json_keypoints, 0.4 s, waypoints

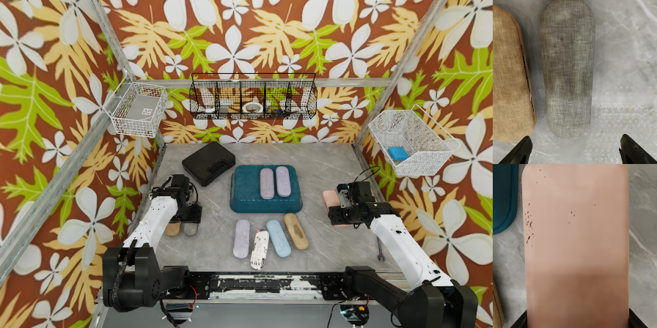R 238 -296 106, 39 3 -92, 6 -100 0, 67. L 233 304 85, 15 0 -99, 0 -100 0, 74. Camera -117 63 864, 64 1 -77, 0 -100 -1
{"right": {"points": [191.3, -298.9, 216.3, 235.3, -252.3, 105.8, 240.5, -339.2, 105.6]}, "left": {"points": [215.3, 303.7, 203.7, 232.7, 256.5, 85.0, 232.9, 350.5, 84.9]}}

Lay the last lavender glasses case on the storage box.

{"right": {"points": [191.4, -298.9, 216.3, 235.7, -260.2, 105.8, 239.9, -331.3, 105.6]}, "left": {"points": [168.3, 141.1, 199.0, 196.6, 92.2, 83.0, 200.7, 187.1, 82.9]}}
